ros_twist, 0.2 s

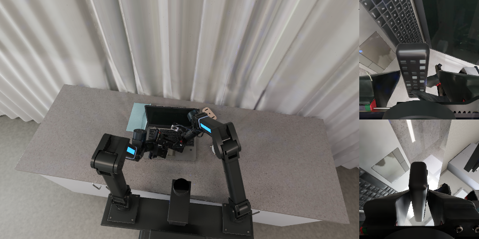R 313 57 120, -38 69 -62, -76 15 64, 24. L 327 113 134, 53 -62 -58, 59 -23 77, 67. Camera -129 14 1128, 52 3 -86, 9 -100 2

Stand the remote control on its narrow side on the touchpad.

right_twist: {linear: {x: 0.001, y: -0.001, z: -0.001}, angular: {x: 0.00, y: -0.01, z: 0.00}}
right_gripper: {position: 0.000}
left_twist: {linear: {x: -0.004, y: 0.006, z: 0.002}, angular: {x: 0.00, y: 0.00, z: 0.00}}
left_gripper: {position: 0.068}
